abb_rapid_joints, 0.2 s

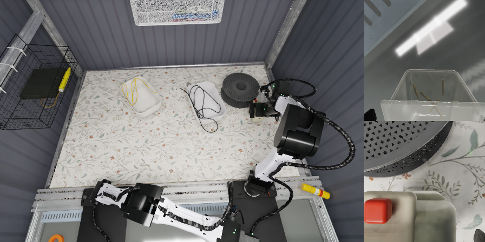R joints -21 97 56 -25 -11 -20, 362 -416 50, 44 2 -90, 1 -100 -2, 93. L joints -111 137 117 -71 0 -72, -161 -122 28, 0 3 -100, -62 -78 -3, 89. Camera -158 -11 871, 51 -1 -86, -5 -100 -1
T_ROB_R: MoveAbsJ [-21.1,97.2,56.4,-24.7,-10.6,-19.6], vmax, fine, tool0;
T_ROB_R: g_MoveTo 93.0;
T_ROB_L: MoveAbsJ [-110.7,137.0,117.2,-71.4,0.5,-71.8], vmax, fine, tool0;
T_ROB_L: g_MoveTo 89.3;

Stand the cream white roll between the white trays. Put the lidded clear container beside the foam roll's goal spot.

T_ROB_R: MoveAbsJ [-19.9,98.2,54.5,-20.2,-9.2,-17.9], vmax, fine, tool0;
T_ROB_R: g_MoveTo 82.0;
T_ROB_L: MoveAbsJ [-110.7,137.4,115.8,-68.5,0.3,-71.9], vmax, fine, tool0;
T_ROB_L: g_MoveTo 79.6;
